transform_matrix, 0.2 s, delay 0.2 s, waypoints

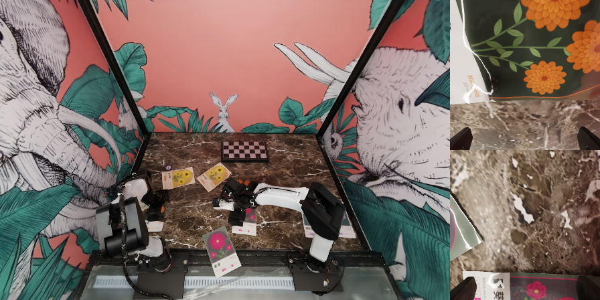R 189 19 38, -1 27 -96, 99 -14 -5, 88. L 206 336 43, 1 -23 -97, 100 0 1, 94. Camera -124 61 883, 64 0 -77, 0 -100 1
right matrix: 0.144 0.990 -0.013 0.189 0.954 -0.135 0.267 0.019 0.262 -0.050 -0.964 0.038; gripper: 0.088
left matrix: -0.003 1.000 0.006 0.206 0.973 0.004 -0.231 0.336 -0.231 0.005 -0.973 0.043; gripper: 0.094

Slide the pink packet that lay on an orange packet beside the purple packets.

right matrix: 0.145 0.989 0.014 0.195 0.953 -0.144 0.266 0.029 0.266 -0.025 -0.964 0.018; gripper: 0.089
left matrix: 0.003 1.000 0.003 0.206 0.973 -0.002 -0.229 0.336 -0.229 0.003 -0.973 0.043
